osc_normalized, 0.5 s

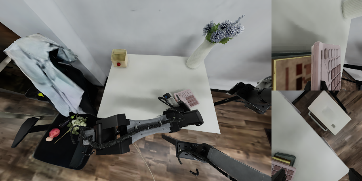R 282 -449 181, 25 -22 -94, -67 -75 -1, 88. L 266 -215 74, 73 -36 -58, 31 -58 75, 15. Camera 97 12 614, 38 10 -92, 12 -99 -6

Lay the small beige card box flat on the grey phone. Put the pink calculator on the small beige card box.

[0.002, -0.001, 0.001, 0.000, 0.000, 0.000, -0.90, 0.002, 0.004, 0.002, 0.000, 0.000, 0.000, 1.00]
